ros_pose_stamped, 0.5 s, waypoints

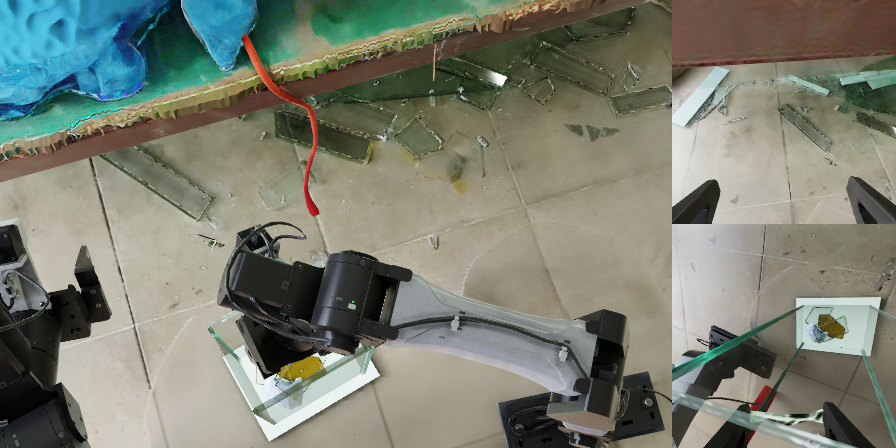R 152 95 293, 0 36 -93, 27 -90 -34, 53. L 272 322 358, 82 -1 -57, -1 -100 1, 92. Camera 11 53 1321, 24 -5 -97, -20 -98 0
right_pose: {position: {x: 0.1517, y: 0.0953, z: 0.2931}, orientation: {x: -0.974, y: -0.136, z: -0.025, w: 0.179}}
right_gripper: {position: 0.0527}
left_pose: {position: {x: 0.2723, y: 0.3216, z: 0.3581}, orientation: {x: 0.886, y: 0.000, z: 0.463, w: 0.008}}
left_gripper: {position: 0.0920}

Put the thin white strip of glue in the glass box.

right_pose: {position: {x: 0.1548, y: 0.0938, z: 0.3105}, orientation: {x: -0.971, y: -0.138, z: -0.045, w: 0.189}}
right_gripper: {position: 0.0489}
left_pose: {position: {x: 0.2723, y: 0.3216, z: 0.3582}, orientation: {x: 0.886, y: 0.000, z: 0.464, w: 0.008}}
